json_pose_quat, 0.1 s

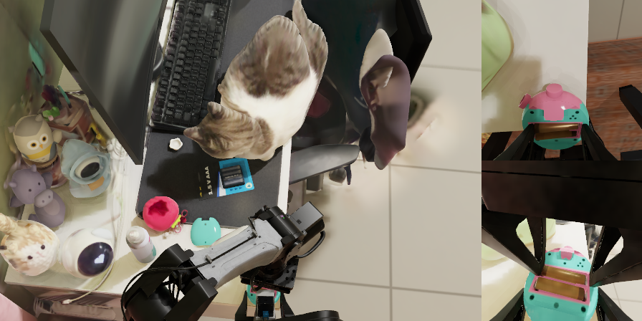R 158 -51 13, 95 -11 -31, -12 -99 0, 69. L 181 -58 36, -10 5 -99, -34 -94 -1, 49. Camera -115 27 1219, 43 -5 -90, -11 -99 0
{"right": {"position": [0.158, -0.051, 0.013], "rotation": [0.035, 0.807, -0.047, 0.588], "gripper": 0.069}, "left": {"position": [0.181, -0.058, 0.036], "rotation": [0.016, -0.984, 0.170, 0.055], "gripper": 0.049}}

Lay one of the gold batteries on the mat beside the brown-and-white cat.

{"right": {"gripper": 0.063}, "left": {"position": [0.180, -0.055, 0.035], "rotation": [0.022, -0.984, 0.167, 0.059]}}
